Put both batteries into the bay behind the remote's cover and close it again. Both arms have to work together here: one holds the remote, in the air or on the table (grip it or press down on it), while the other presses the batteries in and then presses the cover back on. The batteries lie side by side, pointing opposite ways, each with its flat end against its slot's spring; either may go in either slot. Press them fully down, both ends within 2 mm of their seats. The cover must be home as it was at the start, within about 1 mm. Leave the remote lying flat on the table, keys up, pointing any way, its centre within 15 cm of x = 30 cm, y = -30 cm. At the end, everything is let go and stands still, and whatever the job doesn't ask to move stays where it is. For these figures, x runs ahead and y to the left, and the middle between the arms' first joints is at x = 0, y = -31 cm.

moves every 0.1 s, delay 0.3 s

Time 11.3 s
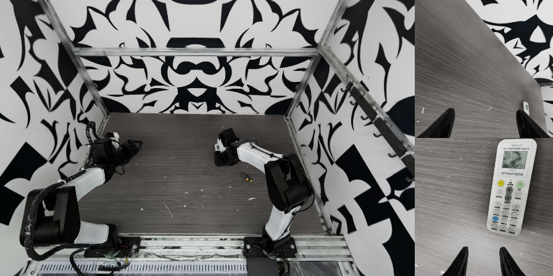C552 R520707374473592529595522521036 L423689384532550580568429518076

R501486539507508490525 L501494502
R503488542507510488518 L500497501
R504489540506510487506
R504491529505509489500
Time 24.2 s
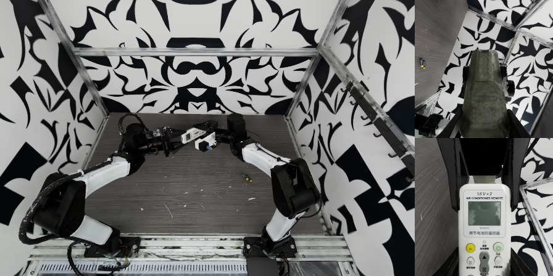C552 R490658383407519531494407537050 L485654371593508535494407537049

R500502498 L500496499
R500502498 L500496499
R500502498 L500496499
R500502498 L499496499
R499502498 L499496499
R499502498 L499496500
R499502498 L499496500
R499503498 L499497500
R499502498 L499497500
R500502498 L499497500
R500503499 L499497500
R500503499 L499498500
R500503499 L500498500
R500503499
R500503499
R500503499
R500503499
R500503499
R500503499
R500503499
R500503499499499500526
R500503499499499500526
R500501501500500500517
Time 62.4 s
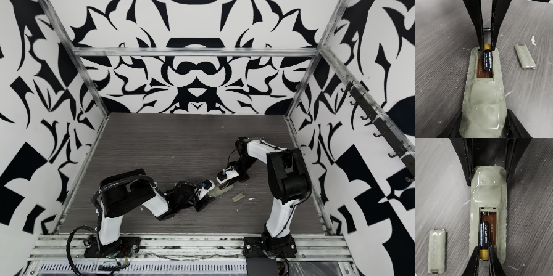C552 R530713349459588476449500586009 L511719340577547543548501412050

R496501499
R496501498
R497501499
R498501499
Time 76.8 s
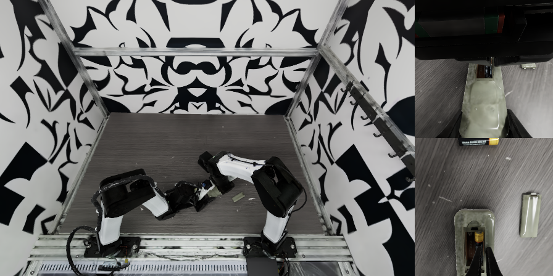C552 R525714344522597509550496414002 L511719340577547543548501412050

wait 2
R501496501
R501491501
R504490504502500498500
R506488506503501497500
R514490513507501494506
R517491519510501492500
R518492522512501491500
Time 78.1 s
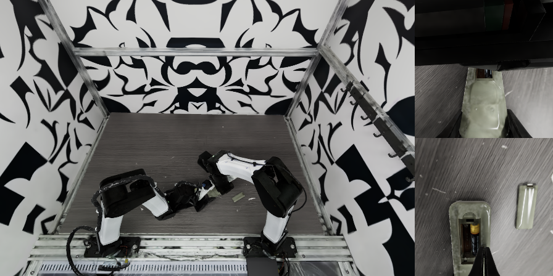C552 R525714343521598506550494414000 L511719339577547542548501412050

R517493520511501492500
R517493520511501492500
R518493519511501492500
R517493518510501492500
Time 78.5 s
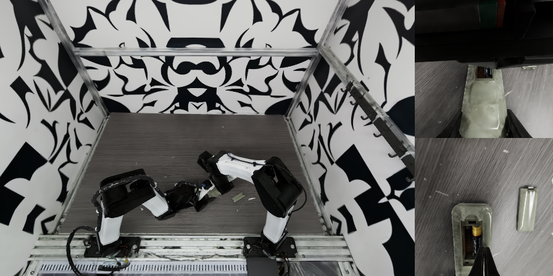C552 R525714344521597507550495414000 L511719339577547542548501412050

R515494515509501493500
R512494510507500494500
R509496507505500495500
R506497504503500496500
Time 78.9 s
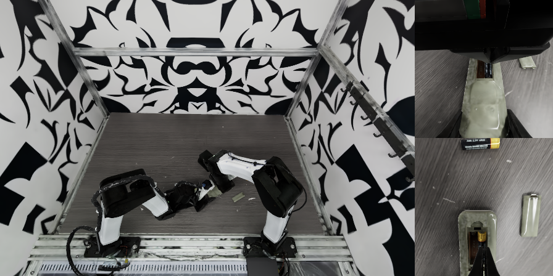C552 R527713347524596512549498413000 L511719339577547542548501412050

R504499502
R502500500
hold
R501501498
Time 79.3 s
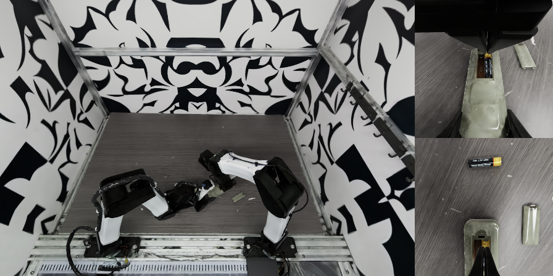C552 R529712349528595517549501413000 L511719339577547542548501412050

R500501498
R500501498
R500501498
R500501498
R500501498
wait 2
R500504499
R501506499
R501508499499500501500
R500509500
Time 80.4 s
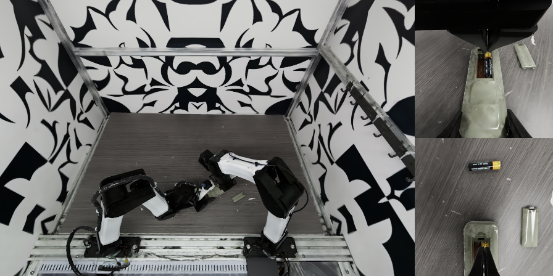C552 R529712348529594517549500413000 L511719339577547542548501412050

R498509501
R496509501
R496509501
R495509501
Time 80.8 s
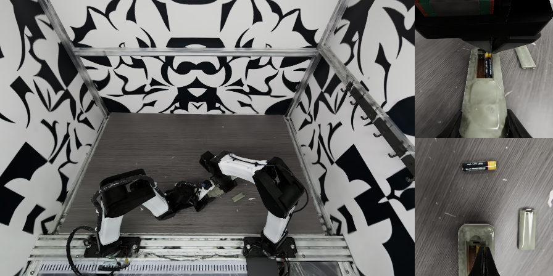C552 R531713347530594516549499413000 L511719339577547542548501412050

R496508501
R496508501
R496507501
R496507501
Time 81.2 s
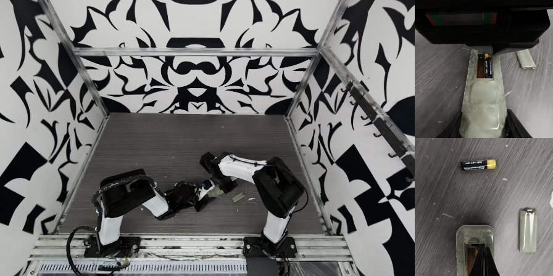C552 R531714347530594516549499413000 L511719339577547542548501412050

R496507501
R495507501
R496507501
R496507501
R496506501
R496506501
R496506501
R496506501
R496506501
R497502501
R498498501
R498496503
R497495505
R497495505
R497495504
R497495505
R497495505
R497495505
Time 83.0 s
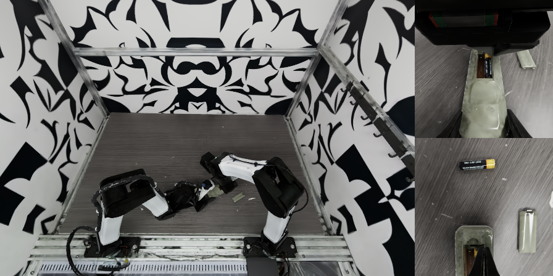C552 R531714347529594515549499413000 L511719339577547542548501412050

R497495504
R497495504
R497495504
R498496503
R501498501
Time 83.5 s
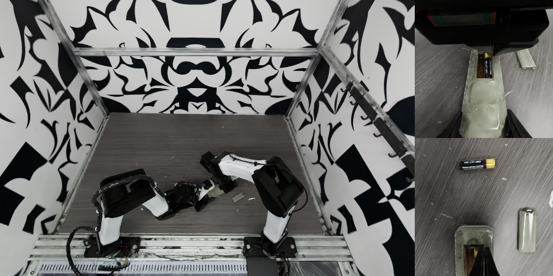C552 R531714347529595514549498413000 L511719339577547542548501412050

R503499498
R503499498
R503499498
R503499498
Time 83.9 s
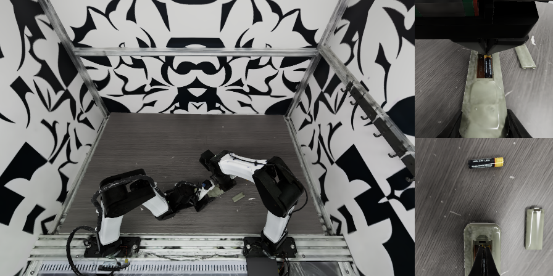C552 R529713349527595516549501413000 L511719339577547542548501412050

R503499498
R502499498
hold
hold
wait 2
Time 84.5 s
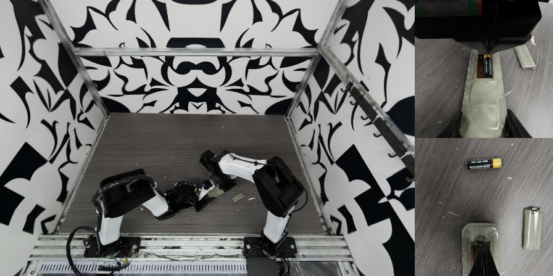C552 R530713349528595516549500413000 L511719339577547542548501412050

R500501500
R500503501
R500504500
R500505500
R499507500
R499508500
R500507500
R500507499
R500507499
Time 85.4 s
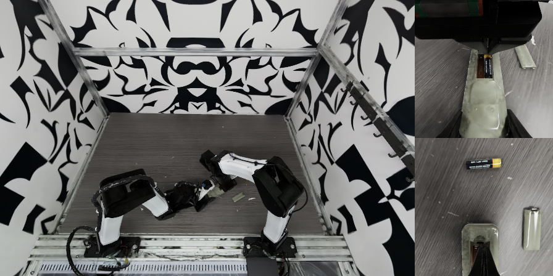C552 R530713349528595516549500413000 L511719339577547542548501412050

R500507499
R500506499
R501506499
R501505499
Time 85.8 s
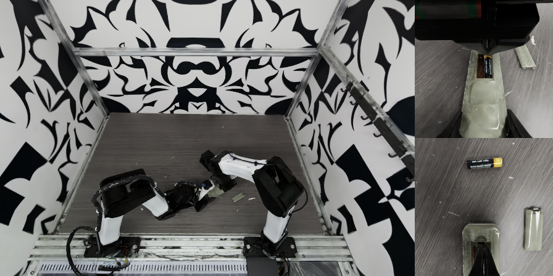C552 R529714349527595516549501413000 L511719339577547542548501412050

R501505499
R502505498
R502505498
R502504498
R502503498
hold
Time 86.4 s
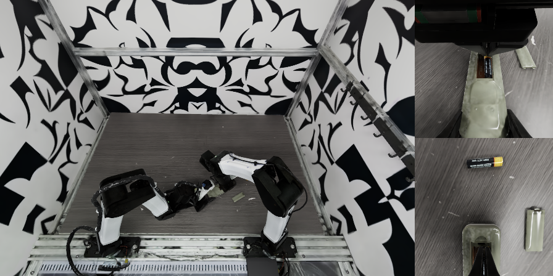C552 R529714349527595516549501413000 L511719339577547542548501412050

hold
R501495500
R501491501
R503481503
R506471505
R511467508495493500514
R513466512493484500507
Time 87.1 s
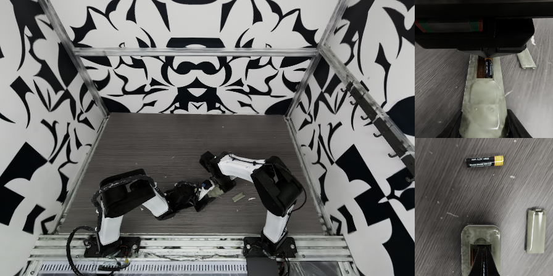C552 R530715349528595516550500413000 L511719339577547542548501412050

R516472511487471501505
R515477509483461502500
R514480509481455505509
R512482510481451507507
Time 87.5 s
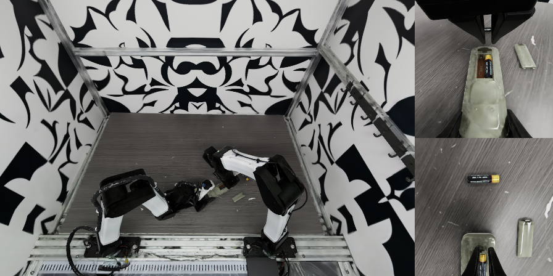C552 R535711351531594510557490418006 L511719339577547542548501412050

R511483510482449509510
R510484510483448510507
R510484510484447512507
R510484510485446513500
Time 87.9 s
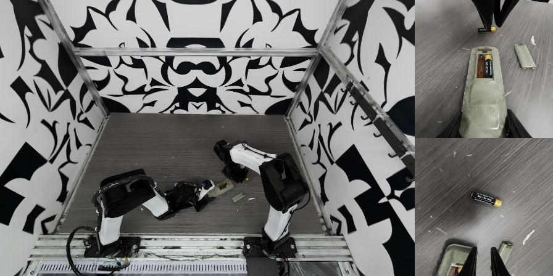C552 R543710353527596501584477450018 L511719339577547542548501412050

R510485510486446515500
R510486509488446516500
R508489509490448516500
R507491508492450516500
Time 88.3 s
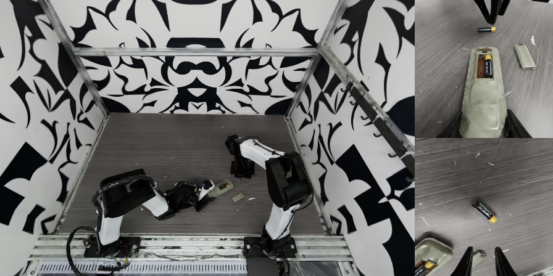C552 R549710354521598495597479491025 L511719339577547542548501412050

R502498507495461514500
R498504507498471512500
R493507507501482509500
R492509506501489508500
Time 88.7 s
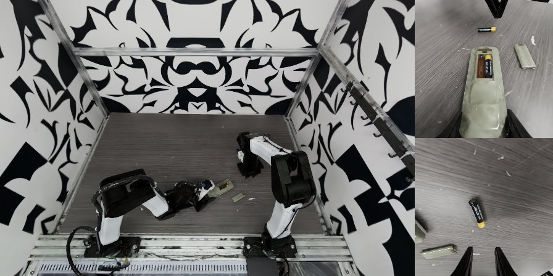C552 R557711355513599489591493541025 L511719339577547542548501412050

R492503506502494507500
R492497507503497506500
R492493506503498506500
R493492505503499506500
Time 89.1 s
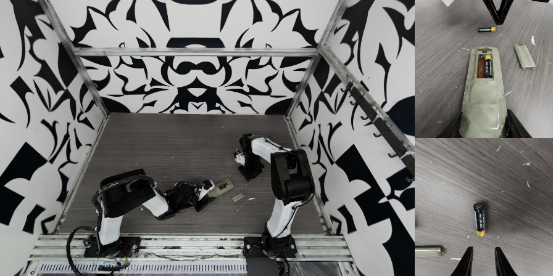C552 R557716356511599488584497553025 L511719339577547542548501412050

R493492504502499506500
R493491504502499505500
R494491504502499504500
R495491504503499503500
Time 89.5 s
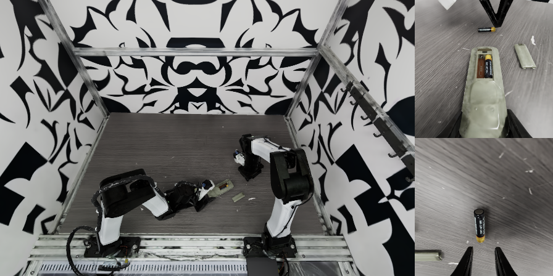C552 R556716356510599489584498554025 L511719339577547542548501412050

R497491504503500502500
R498491505503500502500
R499493504
R500496503
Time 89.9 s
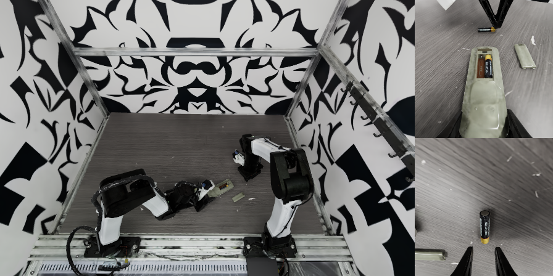C552 R555716356507599489584500555025 L511719339577547542548501412050

hold
hold
hold
R501508501
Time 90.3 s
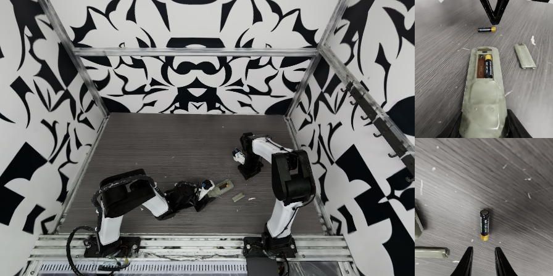C552 R555714357506599491584500555025 L511719339577547542548501412050

R500517502
R500520502
R500523499
R501521496497500499500
R501519494496500498500
R501516494496500498500
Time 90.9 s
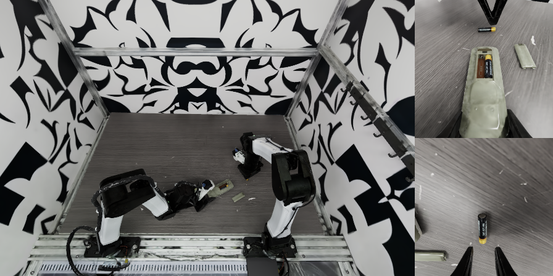C552 R555715359505600493584499555025 L511719339577547542548501412050

R501515494497500499500
R501515494496500499500
R501515494496500498500
R501512494497500499495
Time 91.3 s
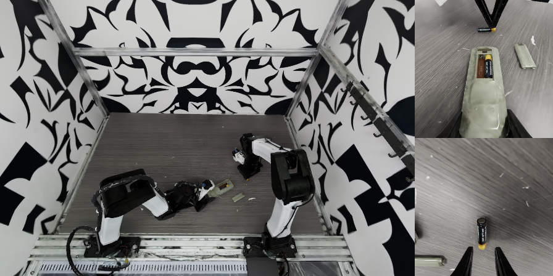C552 R555716359505600493584499555025 L511719339577547542548501412050

R501507496498500499495
R501502498500500499492
R500500501500500499492
R501500500500500499492
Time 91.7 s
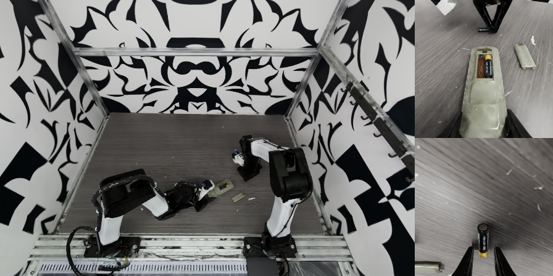C552 R555720357506599490584501555020 L511719339577547542548501412050

R501500500500501499494
R501500500500501500495
R501500500500501500495
R501500500500500500495
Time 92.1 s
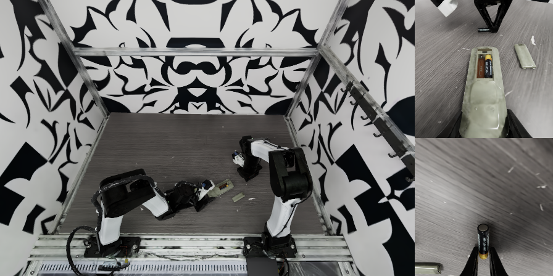C552 R555720357506599490584500555010 L511719339577547542548501412050

R500500500500500500495
R500500500500500500506
hold
hold
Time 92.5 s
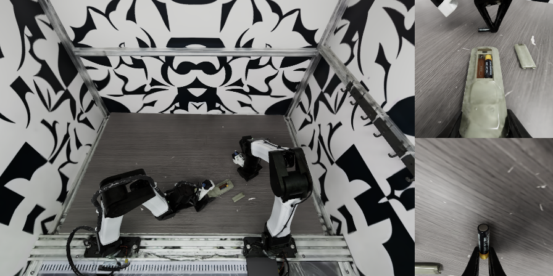C552 R555720357506599490584500555009 L511719339577547542548501412050

hold
R500492500
R500484500
R497470500500503501500
R494457501501506501500
R483459499502519504500
